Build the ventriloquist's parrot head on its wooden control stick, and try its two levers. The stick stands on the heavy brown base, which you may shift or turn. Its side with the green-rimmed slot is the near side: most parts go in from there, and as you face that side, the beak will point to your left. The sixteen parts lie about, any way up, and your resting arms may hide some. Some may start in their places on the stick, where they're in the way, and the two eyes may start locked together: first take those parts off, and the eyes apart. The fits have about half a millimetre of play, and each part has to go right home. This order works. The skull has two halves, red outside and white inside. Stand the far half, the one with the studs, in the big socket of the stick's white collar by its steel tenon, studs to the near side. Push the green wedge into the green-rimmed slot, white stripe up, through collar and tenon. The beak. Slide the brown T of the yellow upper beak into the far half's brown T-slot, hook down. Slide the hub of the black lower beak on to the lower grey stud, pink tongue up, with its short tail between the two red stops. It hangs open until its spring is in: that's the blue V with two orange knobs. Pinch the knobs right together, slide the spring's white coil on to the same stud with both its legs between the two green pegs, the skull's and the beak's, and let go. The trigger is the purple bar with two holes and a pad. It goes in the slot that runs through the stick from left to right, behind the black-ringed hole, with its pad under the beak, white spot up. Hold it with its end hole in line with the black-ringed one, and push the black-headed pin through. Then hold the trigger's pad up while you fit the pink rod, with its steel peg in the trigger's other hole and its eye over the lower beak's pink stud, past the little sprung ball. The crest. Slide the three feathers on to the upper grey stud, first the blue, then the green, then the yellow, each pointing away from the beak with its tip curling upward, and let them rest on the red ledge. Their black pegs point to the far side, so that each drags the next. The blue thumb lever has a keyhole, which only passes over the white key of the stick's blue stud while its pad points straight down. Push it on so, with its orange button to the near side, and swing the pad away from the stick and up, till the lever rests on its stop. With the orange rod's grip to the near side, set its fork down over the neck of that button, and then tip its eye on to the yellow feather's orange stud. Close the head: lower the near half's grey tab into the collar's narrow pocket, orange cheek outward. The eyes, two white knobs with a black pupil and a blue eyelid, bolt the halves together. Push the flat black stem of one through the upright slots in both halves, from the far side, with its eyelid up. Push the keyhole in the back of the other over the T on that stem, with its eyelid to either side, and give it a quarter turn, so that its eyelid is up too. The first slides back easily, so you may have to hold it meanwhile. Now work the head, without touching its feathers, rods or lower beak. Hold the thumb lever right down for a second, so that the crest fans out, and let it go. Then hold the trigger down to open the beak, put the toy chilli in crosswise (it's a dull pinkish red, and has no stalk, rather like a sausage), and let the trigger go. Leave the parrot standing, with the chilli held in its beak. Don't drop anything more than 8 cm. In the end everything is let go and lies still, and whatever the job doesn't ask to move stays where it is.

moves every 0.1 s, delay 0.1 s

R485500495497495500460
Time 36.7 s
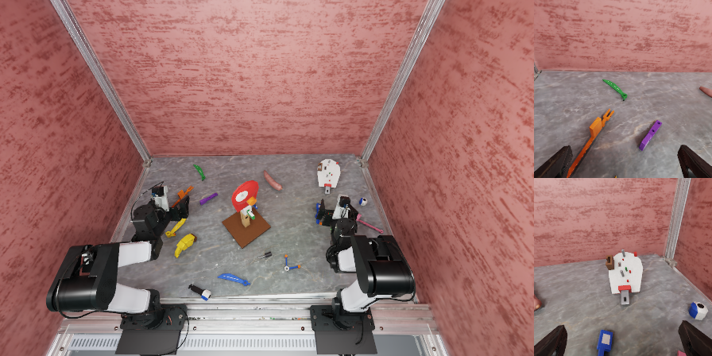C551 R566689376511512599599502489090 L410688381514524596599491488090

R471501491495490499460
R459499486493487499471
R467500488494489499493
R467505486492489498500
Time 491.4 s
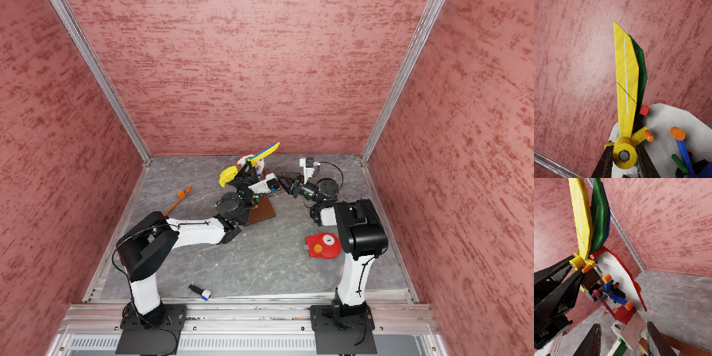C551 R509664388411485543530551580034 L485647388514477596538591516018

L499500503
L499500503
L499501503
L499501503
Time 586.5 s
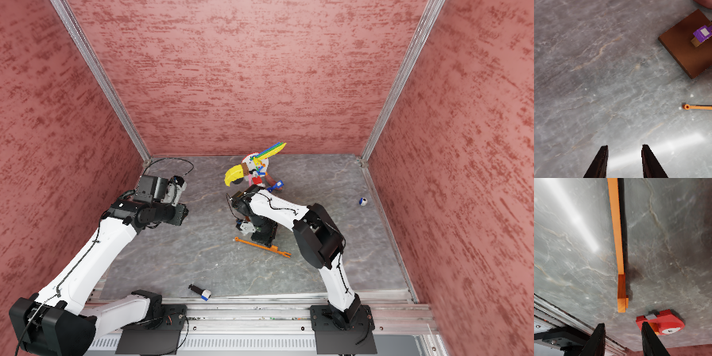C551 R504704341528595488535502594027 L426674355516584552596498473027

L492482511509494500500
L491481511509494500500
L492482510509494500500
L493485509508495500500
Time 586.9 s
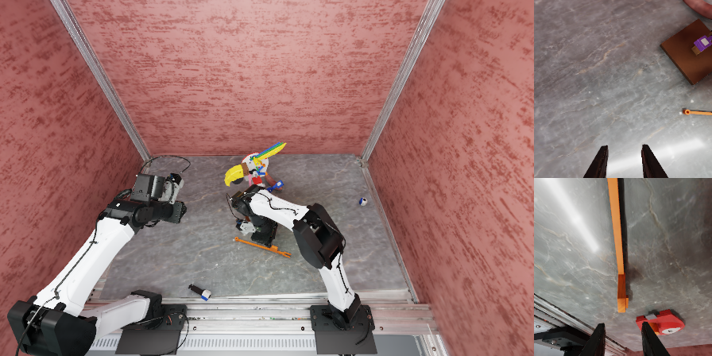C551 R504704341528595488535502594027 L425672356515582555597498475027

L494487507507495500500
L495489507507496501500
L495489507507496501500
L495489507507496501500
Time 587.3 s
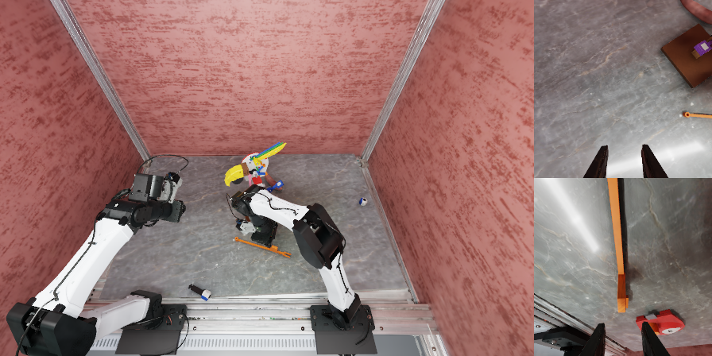C551 R504704341528595488535502594027 L424671357515581556597498477027

L496491505505497501500
L497495504503498501500
L498499502
hold
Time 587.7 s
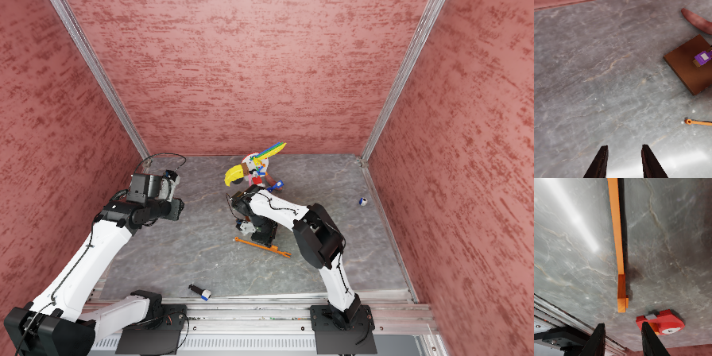C551 R504704341528595488535502594027 L423668358514579560598499479027

hold
hold
hold
R505509499501499498500
R510517497501498497500
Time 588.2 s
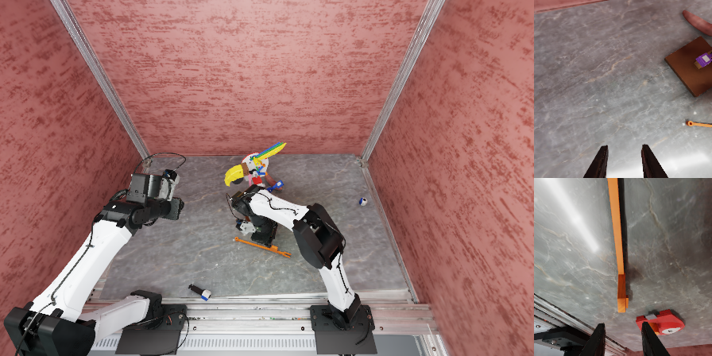C551 R504704341528595488535502594027 L423668359513578561598500479027

R510516497501498497500
R509515499502499498500
R505511503
R507512502502499500500
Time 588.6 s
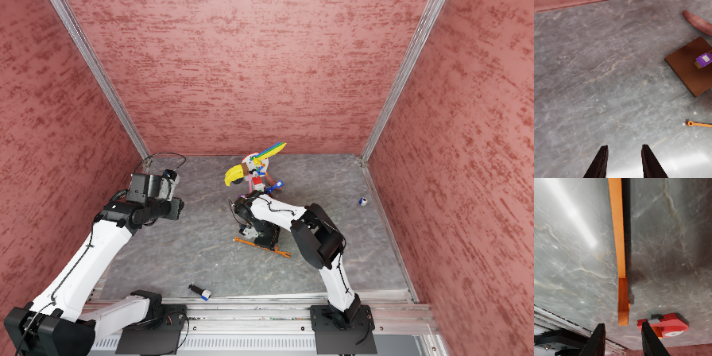C551 R507710339532594488534501594027 L423668359513578561598500479027

R505509502
R504508503
R504507503
R505507502501499500500
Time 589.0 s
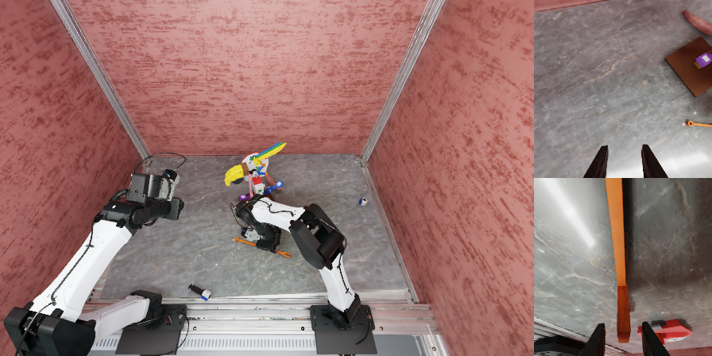C551 R508713338533594488533500594027 L423668359513578561598500479027

R505507502
R505507502
R504506502
R503503502
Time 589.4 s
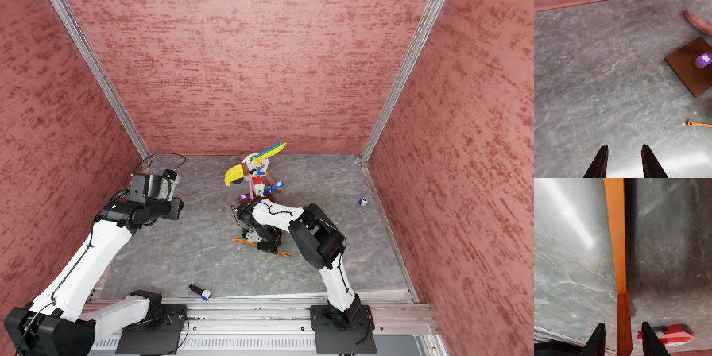C551 R509715338533594489533499594027 L423668359513578561598500479027

R502501502
R502500502
R503500502
R503500502
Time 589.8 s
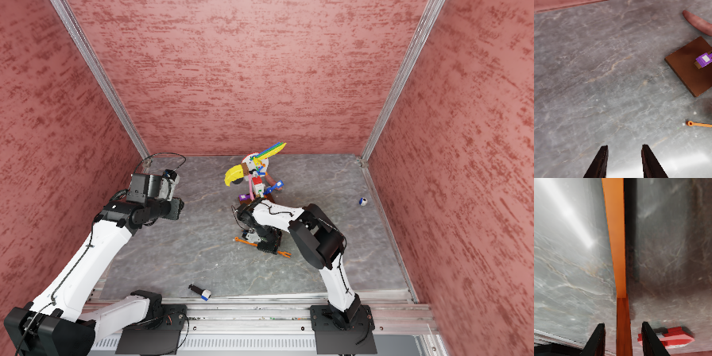C551 R509716338533594490533499595027 L423668359513578561598500479027

R503500501
R502499501
R502499501
hold
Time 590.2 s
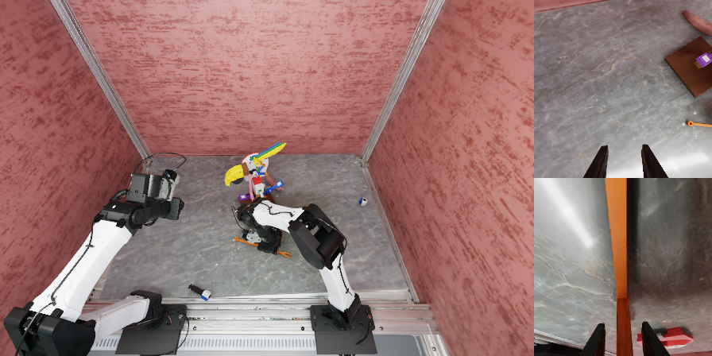C551 R510716338533594490532499595027 L423668359513578561598500479027

R501500501500500500474
R500500500500500500474
R500500499500500500490
R500500499500500500492
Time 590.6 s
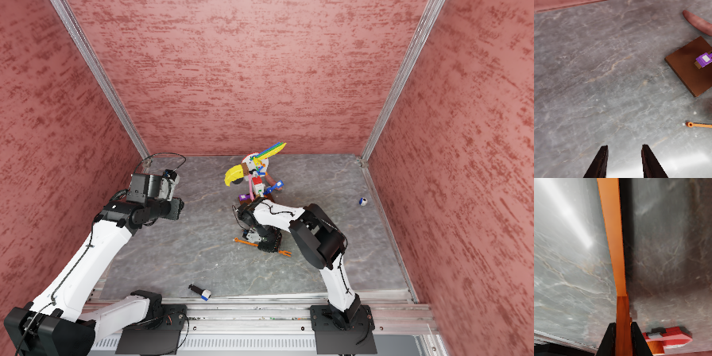C551 R510716339533594490532499595009 L423668359513578561598500479027

R500500499500500500492
R500500499500500500492
R501488501501501501492 L510504502504498498500
R502476503502501502492 L520507505509496497500
R500470510507503508492 L528508508514494495500
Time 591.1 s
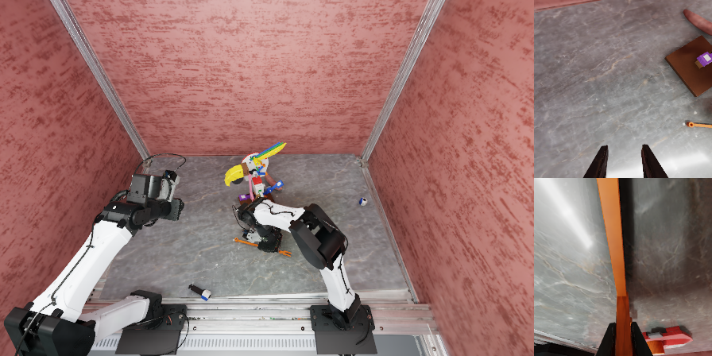C551 R510715339532594490532499595009 L424670358513578561598500480027

R497468517510505513492 L529502514518491493500
R494475521512505515492 L526496519521488491500
R492485520511504514492 L525492521522486489500
R490494518510503513492 L526490521523486488500
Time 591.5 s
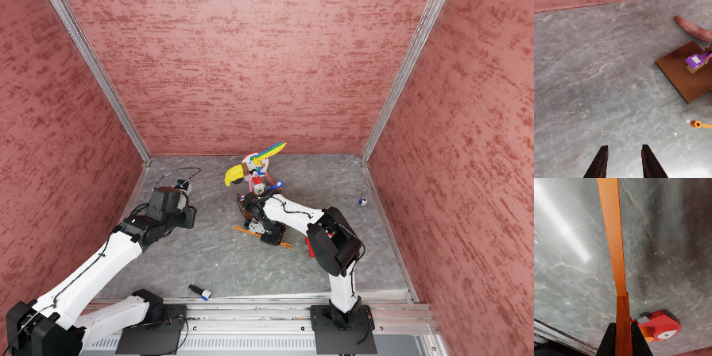C551 R510705343521598500537492593009 L434676358513572569598498483027

R488496519510503514492 L526488520523485487500
R488491523513505517492 L526487518523485486500
R487485527516506521492 L527488517522485485500
R486480529519507523492 L527489515522485484500
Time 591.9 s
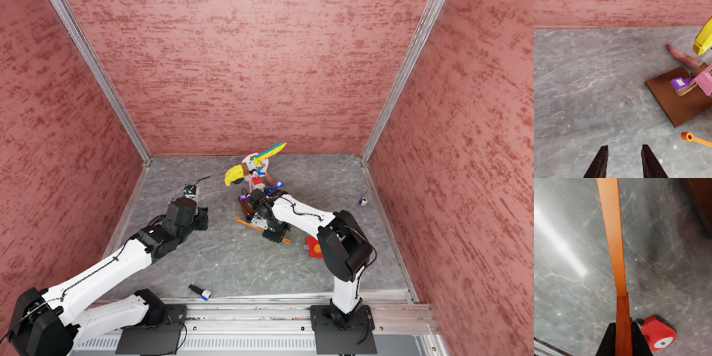C551 R511704347513599507540488591009 L442678360512560579599493489027

R485479530520507524492 L527489513522485483500
R483479531520508525492 L527494509519486483500
R482479532520508525492 L527498506517487483500
R481477534521508526492 L527502503514489483500
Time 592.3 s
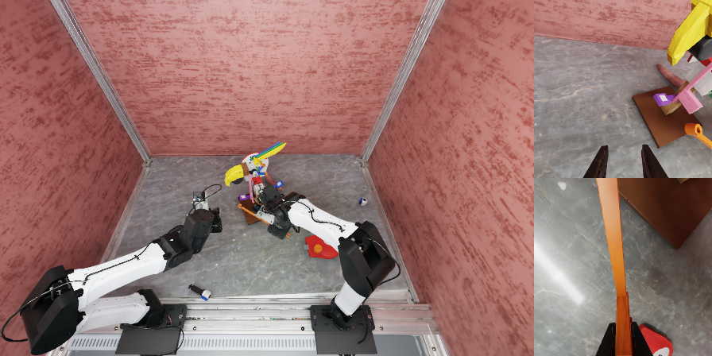C551 R511699352497597523549481585009 L451680361510546588599484496027

R481474535522508526492 L527505501513490484500
R480472535522508526492 L527511499510492487500
R480470534522508526492 L526517497507494490500
R480473530518506522492 L519514497505495492500
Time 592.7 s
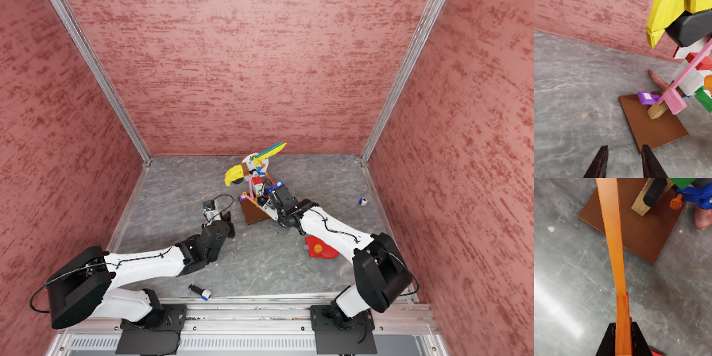C551 R511695358481589542560477576009 L462687361509537593597474501027

R481472529518506522492 L518517495503496494500
R482470530519506523492 L520520494503496495500
R484472526518505520492 L518519494502497496500
R485470526517505519492 L522521495502497497500
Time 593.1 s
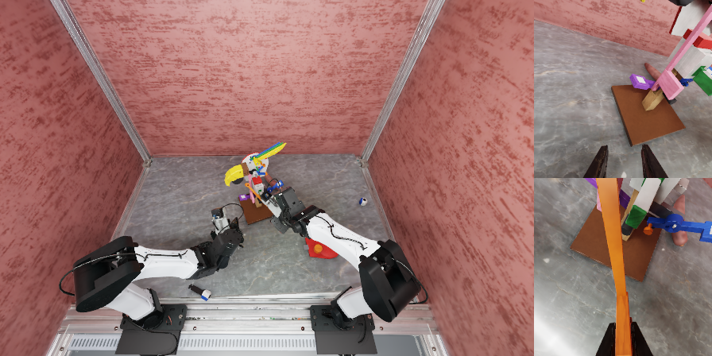C551 R510692363472580554568477570009 L468695358509537593596473502027

R485469526517504518492 L525519496503497496500
R487473522514504515492 L522512498504497496500
R488473520514504515492 L523515497504497496500
R488472520515504516492 L524516497505497495500
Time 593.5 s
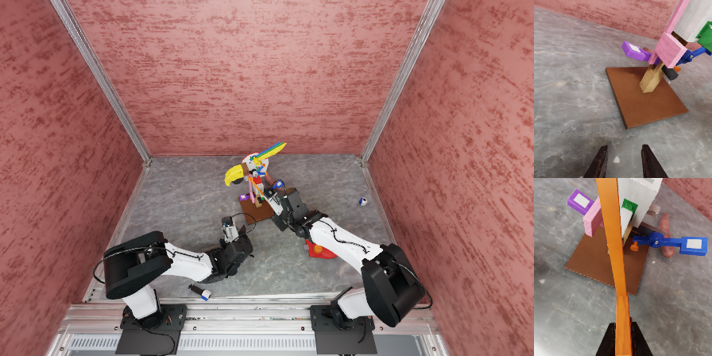C551 R509690366467572562573477565009 L474704356508538592597474502027

R488473518513503514492 L522512499504497495500
R489472519514503515492 L514505499503498496500
R489469521515504516492 L506494502504497495500
R490469521516504517492 L505492502504497496500
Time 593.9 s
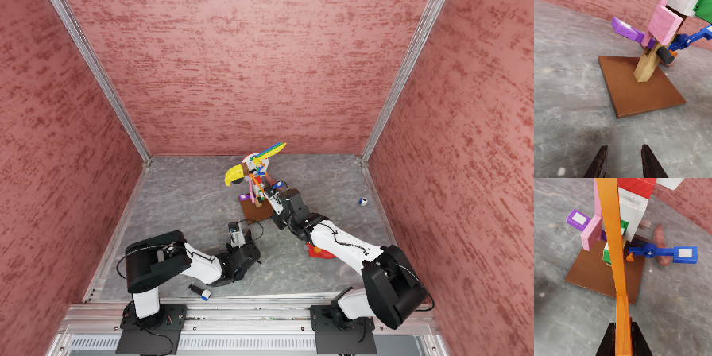C551 R508688368465566566575478562009 L478710354509537592596474501027

R490467521517505518492 L504494502503497497500
R490465521518505518492 L504495502503498498500
R491463521518506519492 L503497501
R490461520519505519492
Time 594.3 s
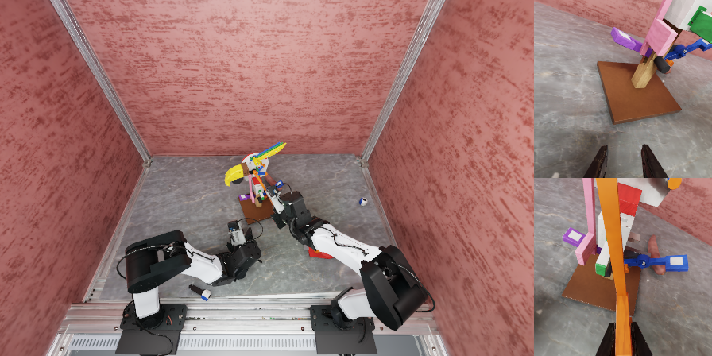C551 R507686370461557573580481557009 L479707356508534594595470503027

R489461519519505519492 L501502499
R490462518519505519492
R490462517519505519492
R491464517518506519492
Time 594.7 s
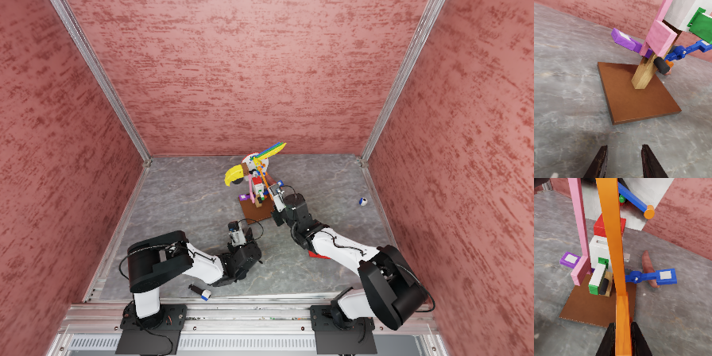C551 R507682373459544580584484552009 L479708355507533594595470503027

R492466517517506518492
R491468517519507521492
R490469517521507523492
R486482515516506521492
